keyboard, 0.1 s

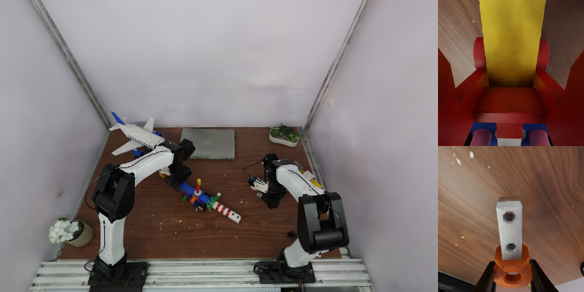R 231 830 367, 10 99 -6, 62 -2 78, 36. L -167 835 455, -1 100 0, 53 1 85, 52. Camera 896, 0 78 63, 100 -1 0

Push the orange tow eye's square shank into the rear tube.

R> a7 r1 s12 q1 x14 L> x14
